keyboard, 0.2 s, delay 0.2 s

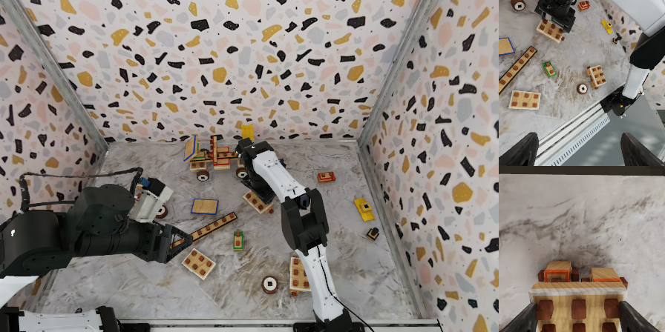R 18 824 544, 9 99 10, 67 2 -74, 77. L -171 539 254, 61 71 35, 77 -44 -45, 77. Camera 907, -2 77 63, 100 3 0

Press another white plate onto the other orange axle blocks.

R> r1 x41
